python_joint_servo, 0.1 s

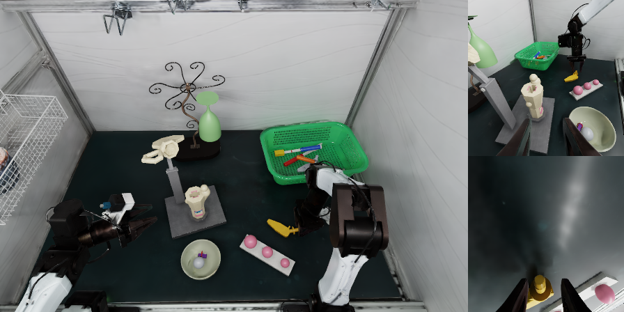R joints -3 105 64 -61 -10 81, 263 -291 28, -20 18 -96, -98 -10 18, 37. L joints -2 38 25 -8 57 21, 214 160 225, 49 -85 -19, -87 -49 -5, 38. Camera -140 -65 878, 65 0 -76, -1 -100 0
right.servo_j([-0.057, 1.834, 1.122, -1.070, -0.179, 1.409])
right.gripper.move(0.037)
left.servo_j([-0.028, 0.657, 0.432, -0.136, 0.990, 0.361])
left.gripper.move(0.038)

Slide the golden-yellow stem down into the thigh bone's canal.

right.servo_j([-0.052, 1.861, 1.115, -1.039, -0.185, 1.395])
left.gripper.move(0.039)
